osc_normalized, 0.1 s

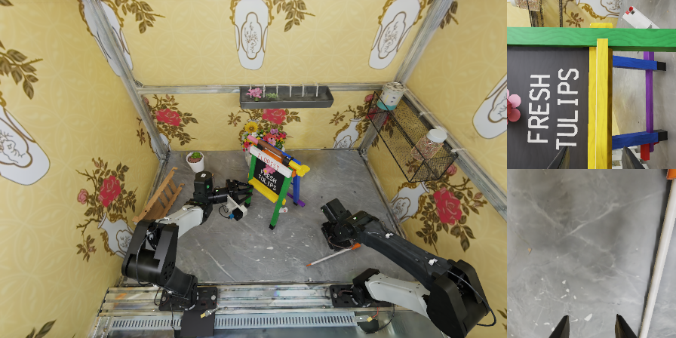R 189 -225 77, 24 2 -97, -92 -31 -24, 35. L 330 84 210, 28 -95 -16, -14 13 -98, 41. Camera -140 64 889, 65 0 -76, -1 -100 -1

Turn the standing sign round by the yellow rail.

[-0.026, -0.025, -0.007, -0.045, 0.030, 0.006, 0.24, 0.002, -0.001, -0.002, 0.002, -0.004, -0.002, 0.12]
